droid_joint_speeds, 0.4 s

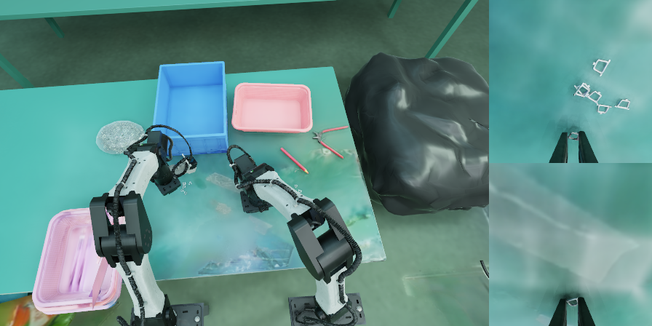R joints 29 115 78 -53 0 22, 317 -56 14, 0 -1 -100, 12 -99 1, 10. L joints 1 124 92 -59 -1 58, 404 239 19, -1 1 -100, -84 -54 1, 10. Camera 47 -16 899, 44 -1 -90, -6 -100 -2

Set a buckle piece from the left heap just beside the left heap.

[0.00, 0.00, 0.00, 0.00, 0.00, 0.00, 0.92, 0.00, 0.01, 0.00, 0.01, 0.00, 0.00, 0.93]
